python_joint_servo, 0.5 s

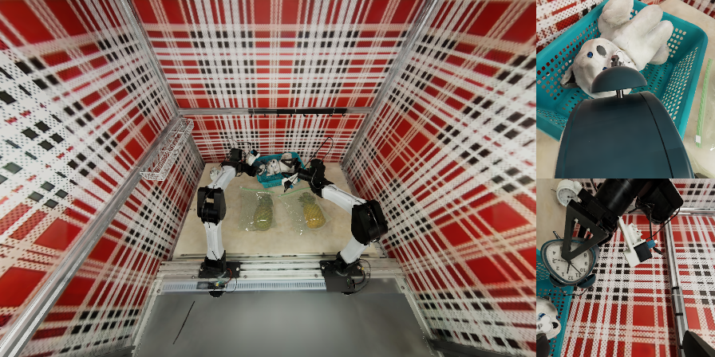R joints 21 98 70 22 -38 -95, 439 -28 286, 51 85 -8, 4 7 100, 95. L joints -9 119 104 -30 36 22, 530 124 186, 47 -67 -57, -76 -64 13, 60. Camera -136 66 883, 64 -1 -77, -1 -100 0
right.servo_j([0.365, 1.711, 1.214, 0.390, -0.665, -1.658])
right.gripper.move(0.095)
left.servo_j([-0.150, 2.085, 1.812, -0.517, 0.634, 0.383])
left.gripper.move(0.060)

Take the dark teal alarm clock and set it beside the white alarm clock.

right.servo_j([0.338, 1.715, 1.190, 0.325, -0.618, -1.693])
left.servo_j([-0.050, 1.980, 1.725, -0.408, 0.595, 0.348])
left.gripper.move(0.019)
